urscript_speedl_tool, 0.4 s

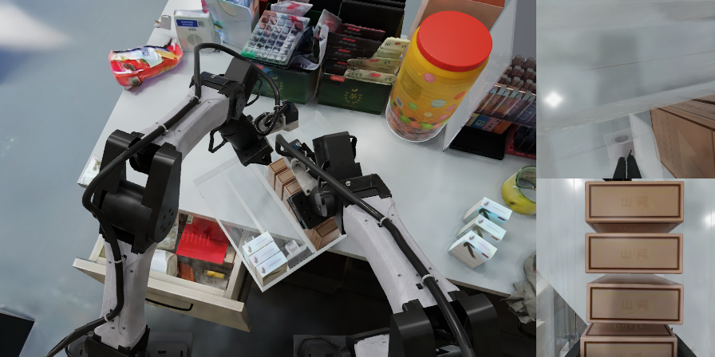R 75 771 310, -23 91 35, 84 0 54, 54. L -6 816 424, 45 89 -9, 38 -28 -88, 0. Camera 860, 0 91 42, 100 0 0

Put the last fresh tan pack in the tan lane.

speedl(in_tool([0.007, 0.002, -0.006, 0.00, 0.01, 0.00]), a=5) # right
rq_move(51) # right
speedl(in_tool([0.000, 0.000, 0.000, 0.00, 0.00, 0.00]), a=5) # left
rq_move(255) # left
